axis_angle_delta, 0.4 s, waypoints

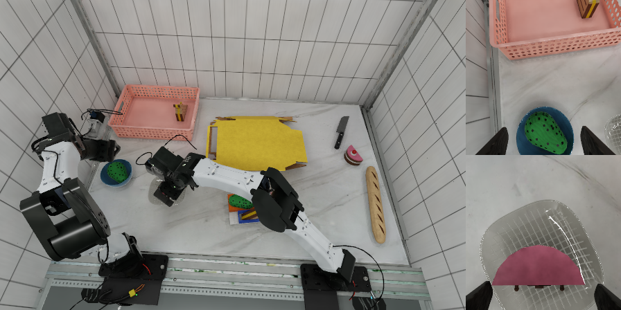R 251 230 54, 20 42 -89, 91 -42 1, 91. L 333 437 160, 64 -9 -77, -14 -99 -1, 74. Camera -145 0 856, 56 3 -83, 5 -100 1

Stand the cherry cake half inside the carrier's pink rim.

right position: 6.5 -8.3 7.3; rotation: -0.52 0.07 -0.85 7.2; gripper: 9.2
left position: 0.0 0.0 0.0; rotation: 0.11 0.92 0.37 0.1; gripper: 7.4
